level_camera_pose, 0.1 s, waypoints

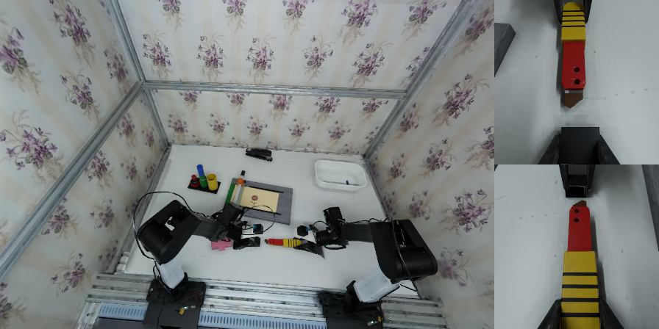R 217 875 322, -79 61 5, 7 0 100, 30. L 46 875 329, 77 64 -7, -8 -1 -100, 30. Camera 889, 1 76 65, 100 -1 0
R554719330421561505507500600030 L512719332577564493492499400030

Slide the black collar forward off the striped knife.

R554719331421561506507499600023 L511719333577564495493500400024
